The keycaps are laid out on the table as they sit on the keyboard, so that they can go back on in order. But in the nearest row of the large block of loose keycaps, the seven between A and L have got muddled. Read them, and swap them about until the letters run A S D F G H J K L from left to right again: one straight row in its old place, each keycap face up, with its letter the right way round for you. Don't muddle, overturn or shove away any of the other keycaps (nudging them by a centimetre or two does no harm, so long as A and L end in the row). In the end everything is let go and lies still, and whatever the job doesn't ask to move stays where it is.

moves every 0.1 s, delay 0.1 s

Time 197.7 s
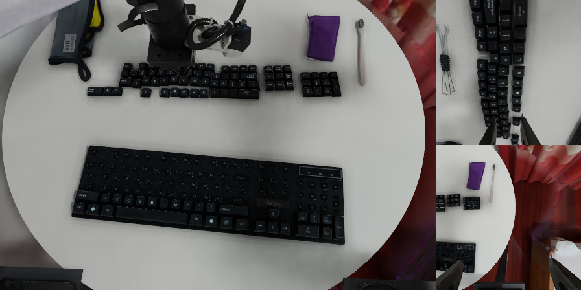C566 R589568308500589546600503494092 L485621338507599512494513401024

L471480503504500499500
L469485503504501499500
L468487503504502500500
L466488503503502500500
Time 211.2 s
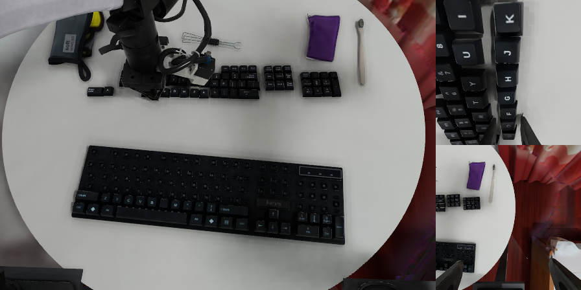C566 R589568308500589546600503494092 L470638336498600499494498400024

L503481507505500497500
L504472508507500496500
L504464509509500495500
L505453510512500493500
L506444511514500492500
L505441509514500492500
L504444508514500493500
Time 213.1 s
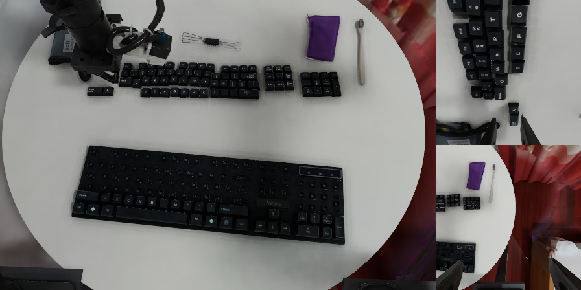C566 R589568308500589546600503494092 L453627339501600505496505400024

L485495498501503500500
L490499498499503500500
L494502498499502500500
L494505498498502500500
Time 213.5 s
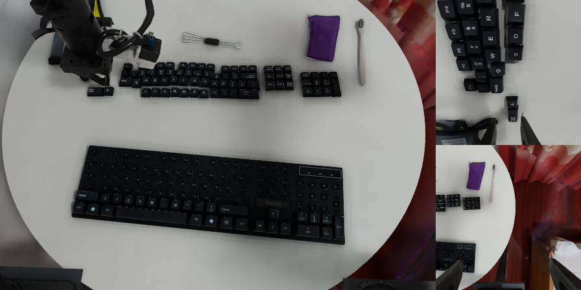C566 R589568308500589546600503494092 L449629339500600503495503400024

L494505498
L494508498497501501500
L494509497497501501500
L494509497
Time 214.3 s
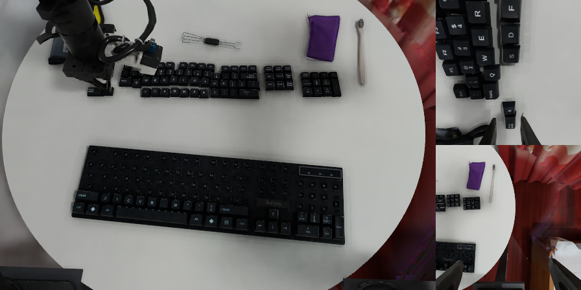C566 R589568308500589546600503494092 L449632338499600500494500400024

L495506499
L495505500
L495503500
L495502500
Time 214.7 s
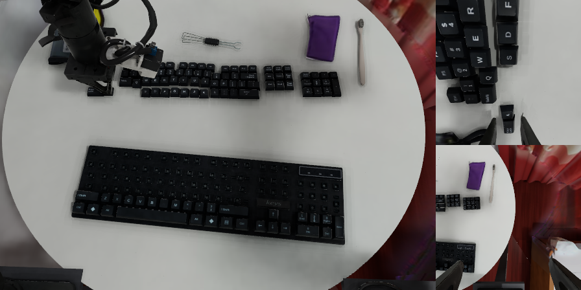C566 R589568308500589546600503494092 L449634337498600498494498400024

L495502500
L495502500
L495502500
L496502500
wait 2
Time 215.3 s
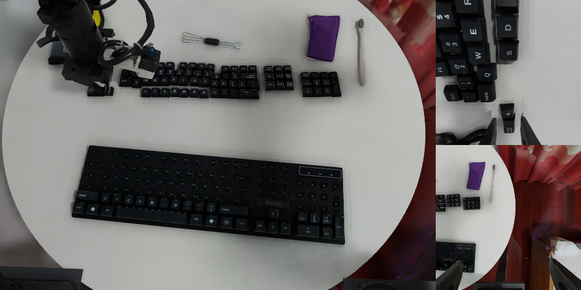C566 R589568308500589546600503494092 L447634337498600498493498400024

hold
hold
L501502500
L501504500
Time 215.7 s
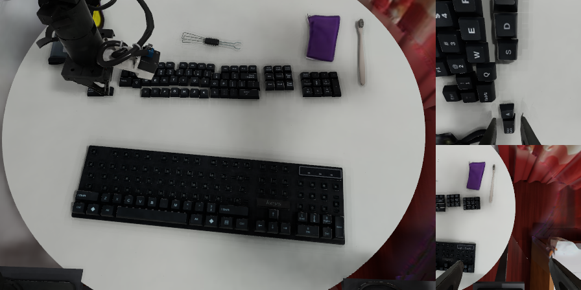C566 R589568308500589546600503494092 L447634337498600498493498400024

L500504499
L500503499
L501503499
L501502500
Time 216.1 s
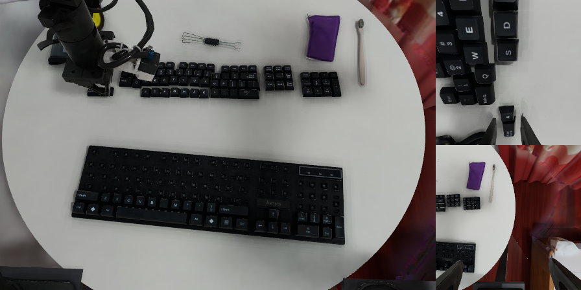C566 R589568308500589546600503494092 L447635337498600499493498400024

L501502499
L501502499
L501502499
L501502500
L501503499
L501504500
L501505499
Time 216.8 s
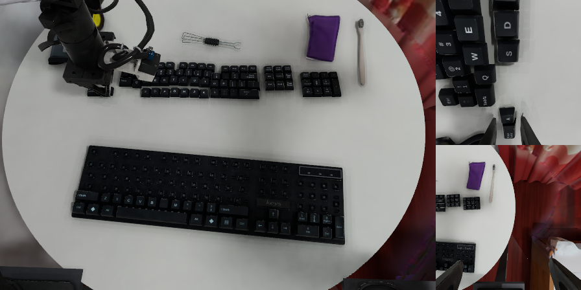C566 R589568308500589546600503494092 L447636337498600499493498400024

L501505499
L501504499
L501502499
hold
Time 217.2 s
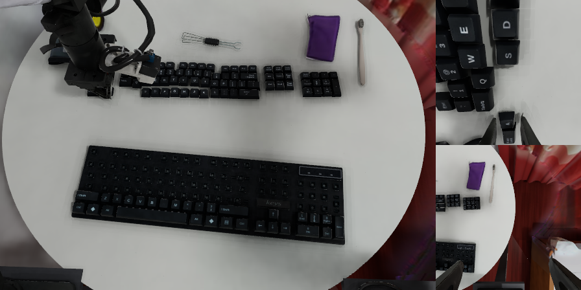C566 R589568308500589546600503494092 L447637337498600498493498400024

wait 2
L501500500500499500495
L501500500500499500495
L501500500500500500494
L500500500500500500494
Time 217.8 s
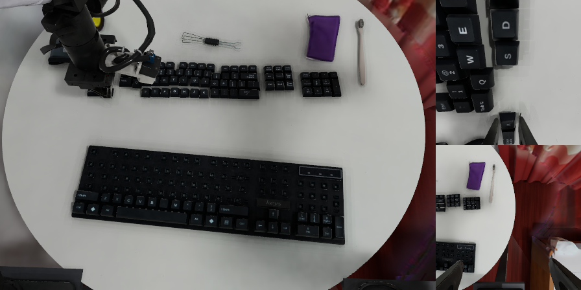C566 R589568308500589546600503494092 L447638337499600498493498400020

L500500500500500500494
L501500500500500500494
L501500500500500500495
L500500500500500500495
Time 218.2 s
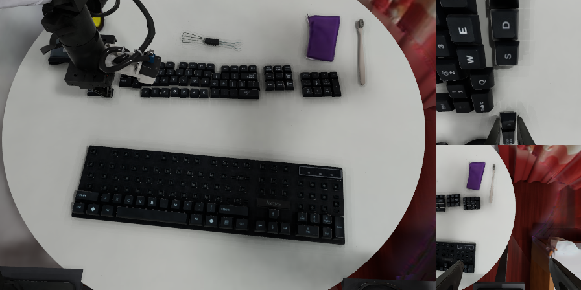C566 R589568308500589546600503494092 L447638337499600498493498400016

L500497501501499500507
L501494502502500499500
L501488503503500499500
L501483504505500499500
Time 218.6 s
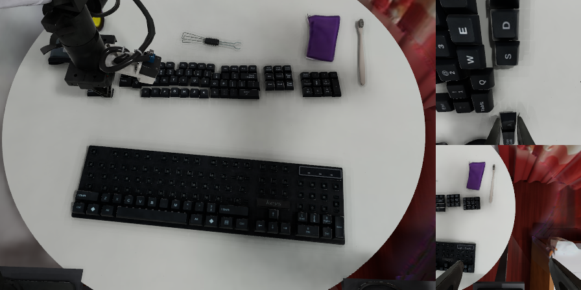C566 R589568308500589546600503494092 L447638337499600498493498400016

L502475505507500498500
L502466507509500498500
L502457507511500497500
L502452507512500497500
L501459506509500497500
L501468504507500498500
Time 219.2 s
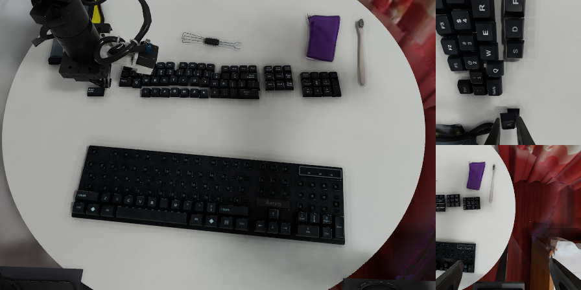C566 R589568308500589546600503494092 L448631339501600505493505400016

L510473503505500499500
L518473504504500499500
L528473505504499498500
L536477505504499498500
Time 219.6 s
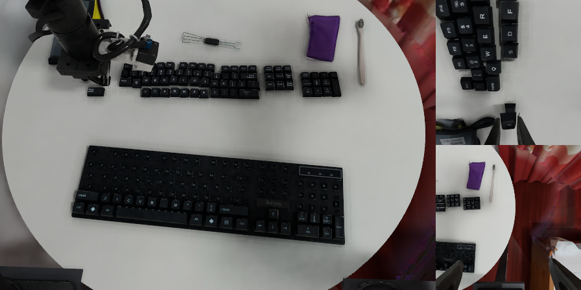C566 R589568308500589546600503494092 L450627338501600505493505400016

L534485502501499499500
L530493501498498500500
L518502502497498501500
L509506503498498501500
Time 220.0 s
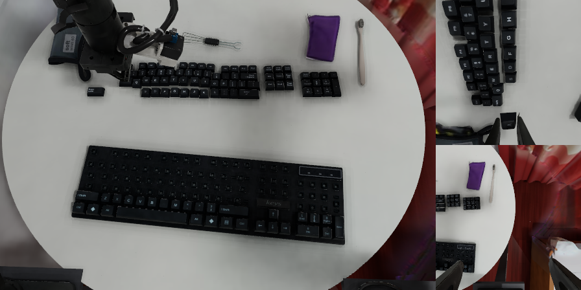C566 R589568308500589546600503494092 L460625337501600503492503400016

L504501503
L503500503500499501500
L503500503
L503500504
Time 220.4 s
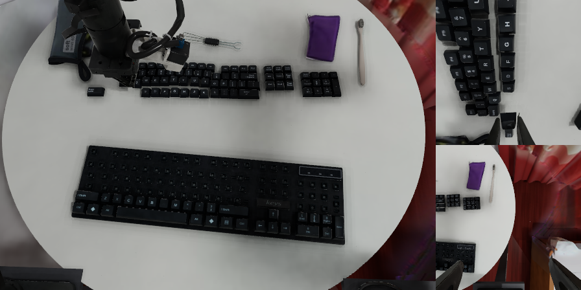C566 R589568308500589546600503494092 L461629337500600500494500400016

L502501502500500501500
L502502502
L502502502
L503502502500500500500
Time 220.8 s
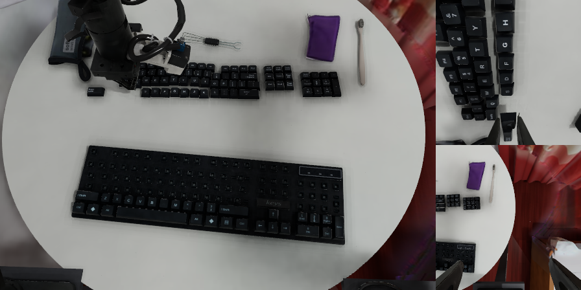C566 R589568308500589546600503494092 L460631336499600498494498400016

L502502502
L502503502
L502502502
L502501502
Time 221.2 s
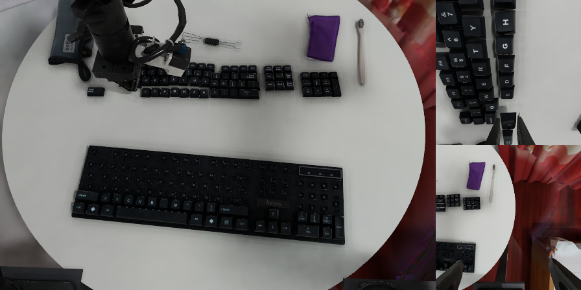C566 R589568308500589546600503494092 L461632337499600498494498400016

L502501500
hold
L501501499
hold
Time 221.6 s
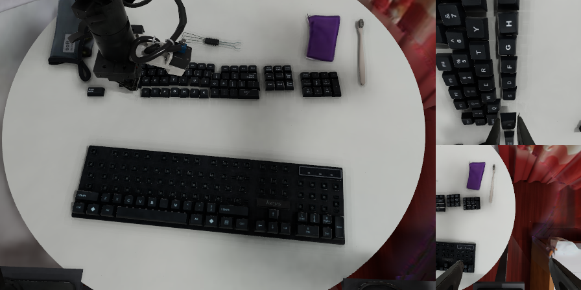C566 R589568308500589546600503494092 L461632337499600499494499400016

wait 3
L501504499
L501507499
L500506498
L499504499
hold
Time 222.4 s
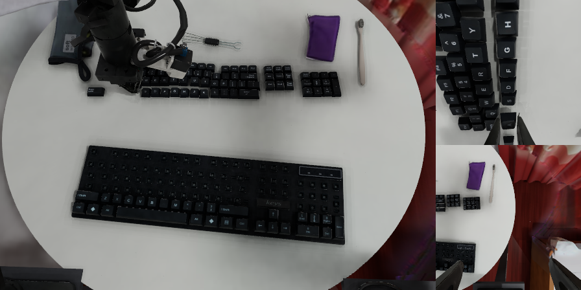C566 R589568308500589546600503494092 L461634337499600498494498400016

hold
L500501500
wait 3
L500503500
L500505500
L500506499
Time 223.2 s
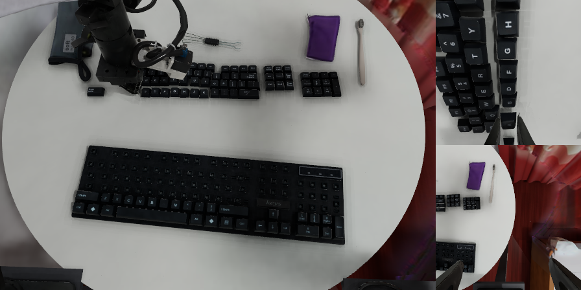C566 R589568308500589546600503494092 L461635337499600499494499400016

L500506500
L500506500
L500506500
L500504499
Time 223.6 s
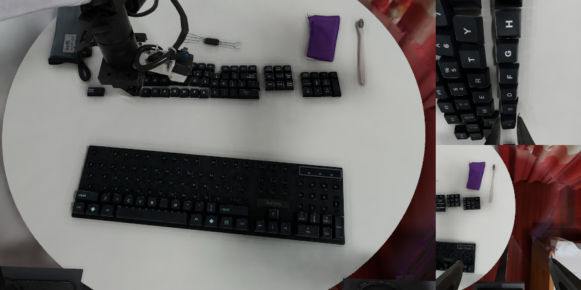C566 R589568308500589546600503494092 L461637337499600499494499400016

hold
hold
hold
L500500500500500501514
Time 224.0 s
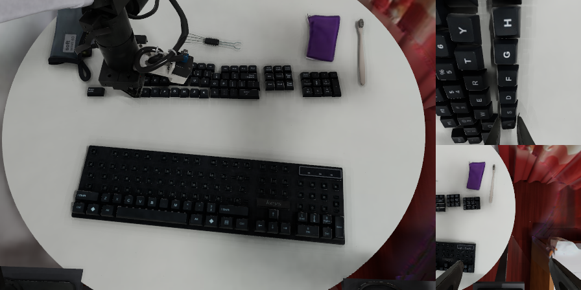C566 R589568308500589546600503494092 L461638337499600498494498400016

L500500500500500501508
hold
hold
hold
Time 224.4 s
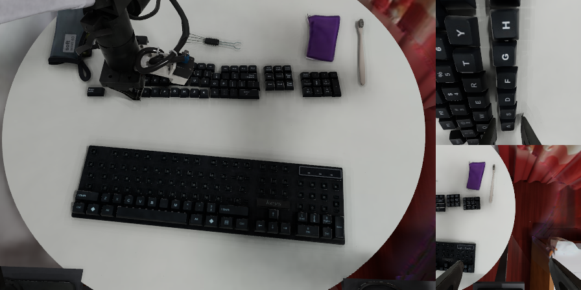C566 R589568308500589546600503494092 L461638336499600498494498400025

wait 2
L500495503501500500500
L500492504502500500500
L501486506504500499500
L502481508506500498500
L503473509508500497500
L503465509510500496500
L503454510512500495500
L504446511514500494500
L503448510514500494500
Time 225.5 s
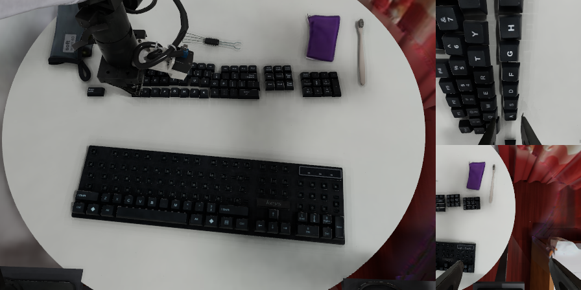C566 R589568308500589546600503494092 L462633338501600503494503400025

L503452508513500495500
L497462506510500496500
L491471505507500498500
L483479503505500499500
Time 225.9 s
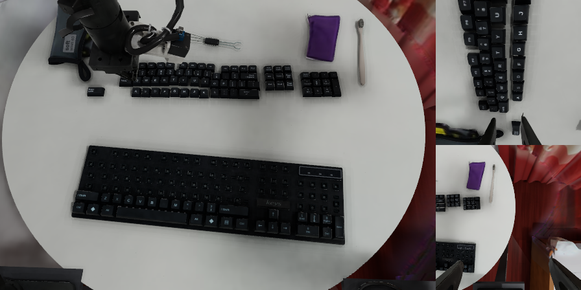C566 R589568308500589546600503494092 L462625339504599510494511401025

L478484502503500500500
L470488501
L468491500501500501500
L468492499501501501500
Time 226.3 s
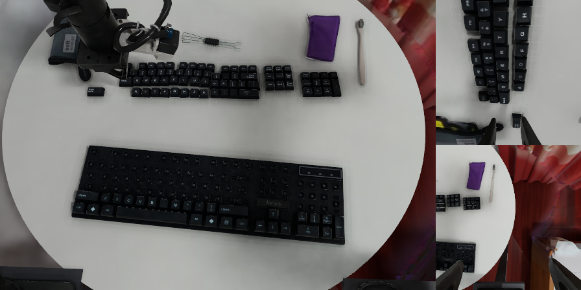C566 R589568308500589546600503494092 L457625339503599510496510401025

L470492500501502501500
L470492498501502501500
L472490499501502501500
L475490498
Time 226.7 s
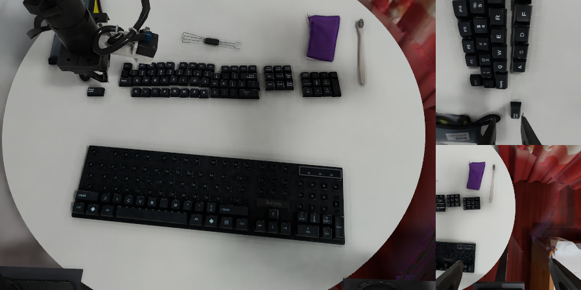C566 R589568308500589546600503494092 L448627340502600507497507400025

L478489499501502501500
L485495497500502501500
L490499498499502501500
L493503497498502501500
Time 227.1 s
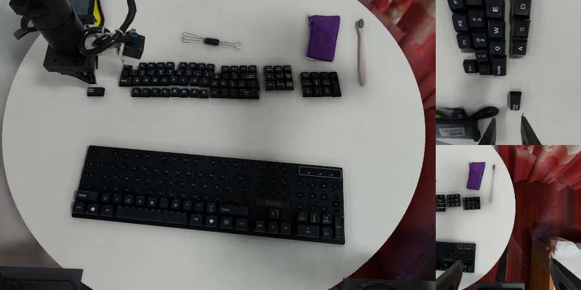C566 R589568308500589546600503494092 L443628340501600505497505400025

L493507496497502501500
L493507497497501501500
L493509496496501501500
L493509496496501501500
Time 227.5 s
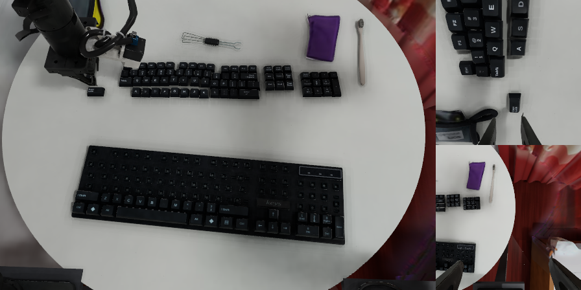C566 R589568308500589546600503494092 L443630339500600504496504400025

L493508497497501501500
L493507497
L493506497497501501500
L493506496497501501500
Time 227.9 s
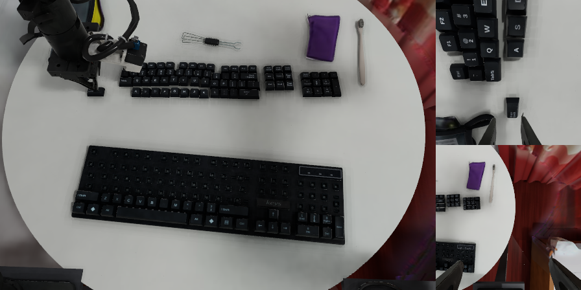C566 R589568308500589546600503494092 L443632339500600501496501400025

L493506497
L494504498
L494503497
L494503498
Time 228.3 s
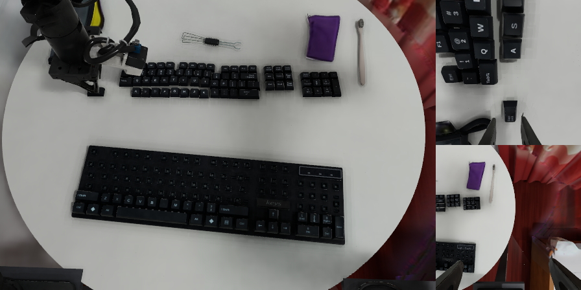C566 R589568308500589546600503494092 L443633338499600499496499400025

L494502499
L494502499
L494502499
L494502499
L495502499
L497501500
hold
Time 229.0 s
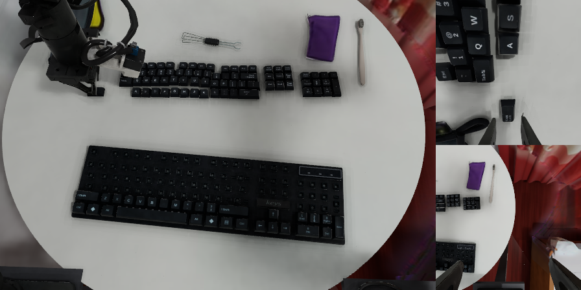C566 R589568308500589546600503494092 L441634337499600498495498400025

hold
hold
L499502500
L499505500
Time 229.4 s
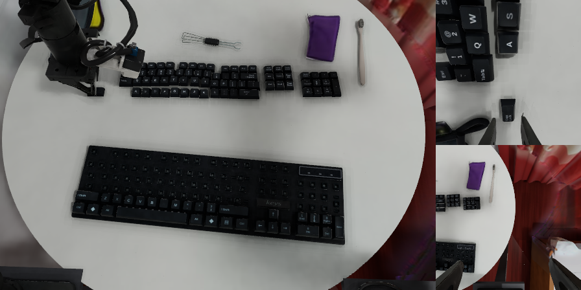C566 R589568308500589546600503494092 L441634338499600498495498400025

L500505499
L500503499
L500502500
L500502500
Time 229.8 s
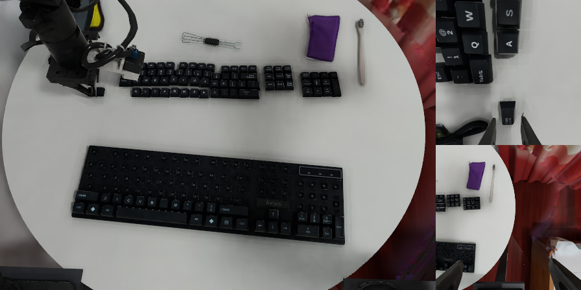C566 R589568308500589546600503494092 L441635337499600499495499400025

hold
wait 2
L500501500
L500503500
L500504500
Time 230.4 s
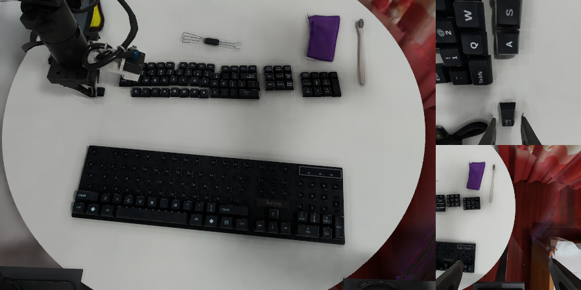C566 R589568308500589546600503494092 L441636338499600499495499400025

L500505500
L500505500
L500503500
hold
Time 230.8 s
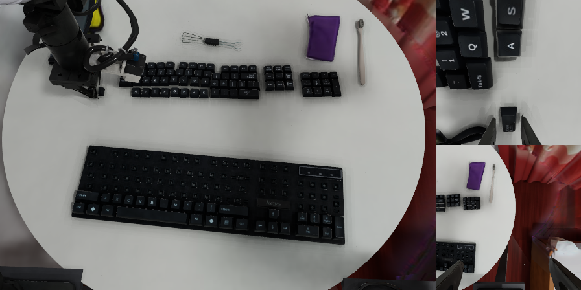C566 R589568308500589546600503494092 L441638338499600499495498400025

hold
hold
L500500500500499500495
L500500500500500500495
L500500500500500500494
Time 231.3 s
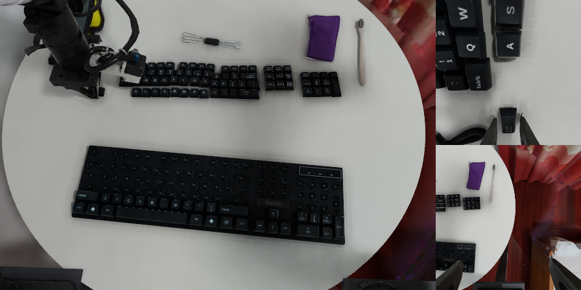C566 R589568308500589546600503494092 L441638338499600498495498400022

L500500500500500500494
L500500500500500500494
L500500500500500500494
L500500500500500500495
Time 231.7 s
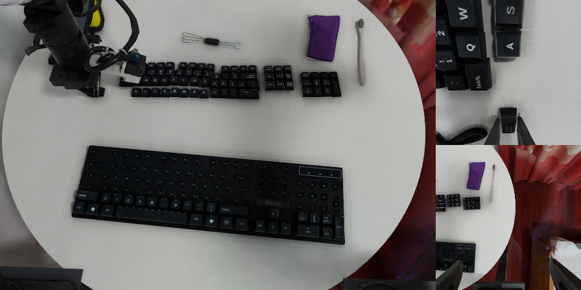C566 R589568308500589546600503494092 L441638338499600498495498400017

L500500500500500500495
L501497501501500500507
L501494501
L501488503503500499500
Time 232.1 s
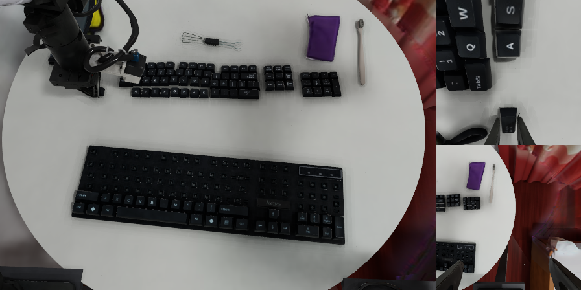C566 R589568308500589546600503494092 L441638338499600498495498400017

L501483504505500499500
L502475505507500498500
L502466506509500498500
L502457507511500497500
L502453507512500497500
L502461505509500498500
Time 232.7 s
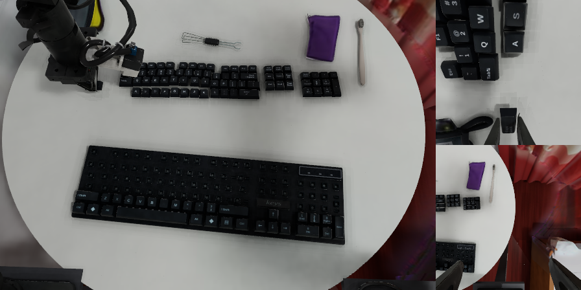C566 R589568308500589546600503494092 L441633339500600504495504400017

L502470503506500498500
L510475502504500499500
L519474504504500498500
L530474505504500498500
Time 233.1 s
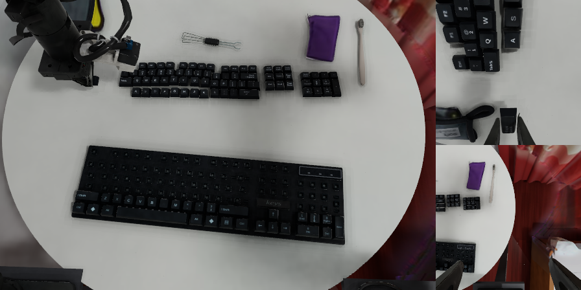C566 R589568308500589546600503494092 L441629338500600505495505400017

L539477505503501498500
L539484503501500499500
L534492502499499499500
L521501502498498500500
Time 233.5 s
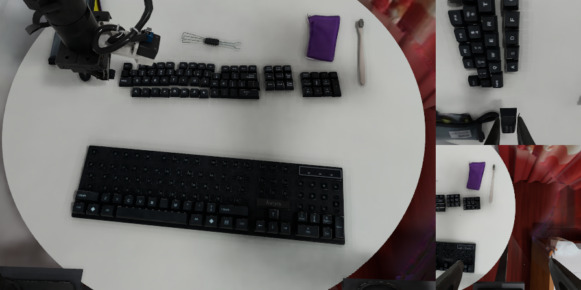C566 R589568308500589546600503494092 L451625338501600505492505400017

L512505502498498500500
L508501503
L507500503499499500500
L507501503
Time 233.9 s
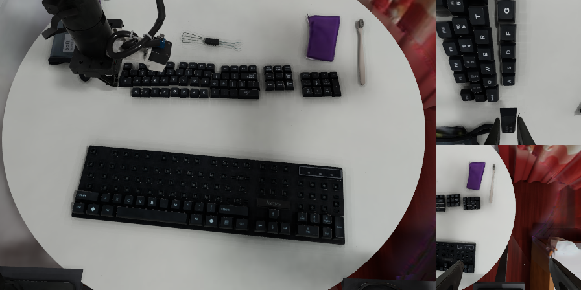C566 R589568308500589546600503494092 L453629337499600501494501400017

L507499503
L507499502500500500500
L506501502
L506501502
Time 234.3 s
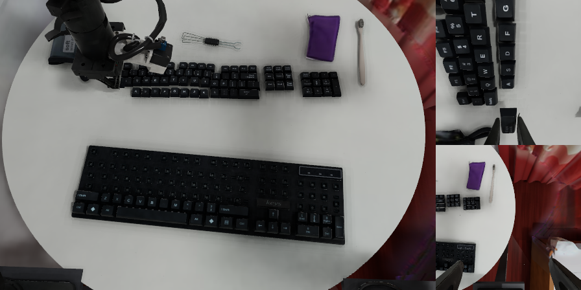C566 R589568308500589546600503494092 L453630337499600499494499400017

L506501502
L507501502500500500500
L506502501
L506502501
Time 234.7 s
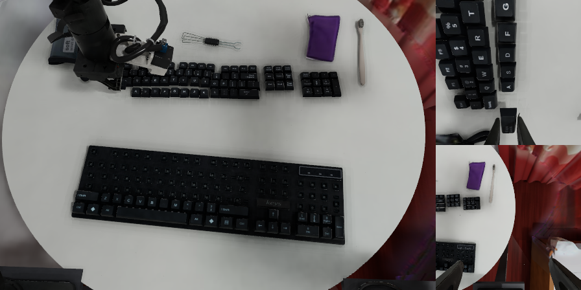C566 R589568308500589546600503494092 L453632337498600498494498400017

L506499501
L506498502
L506498502
L506498501
L506498501
L506498501
L505498501
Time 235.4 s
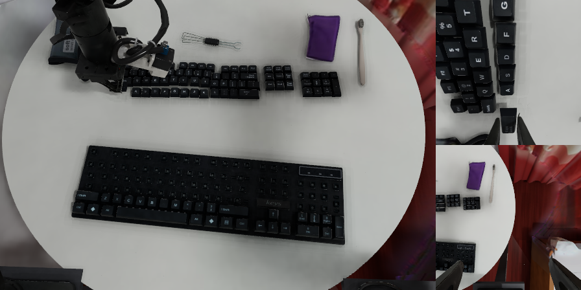C566 R589568308500589546600503494092 L454633337498600497494497400017

L504498502
L502498502
L502498502
L501498502
